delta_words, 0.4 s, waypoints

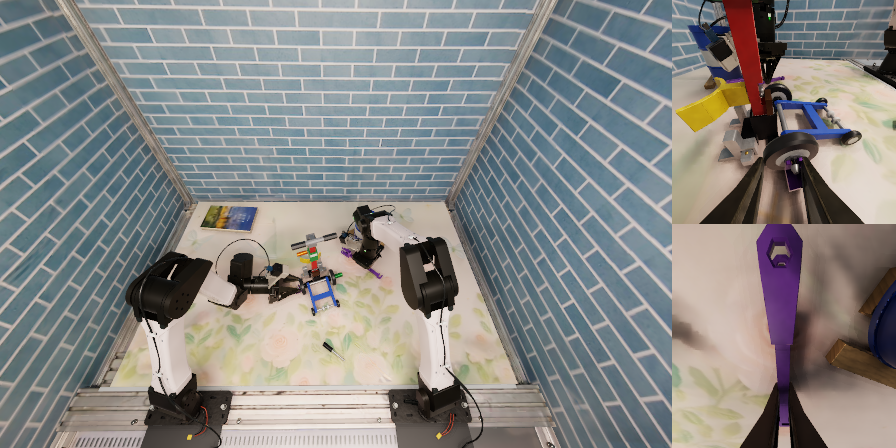R 112 784 463, -3 100 2, 62 0 78, 9. L -122 773 379, 96 26 14, 14 0 -99, 37. Camera 801, 1 77 64, 100 -1 0

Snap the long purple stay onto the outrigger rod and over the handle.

R close 9 L left 1 up 2 near 1 ccw 1 open 24
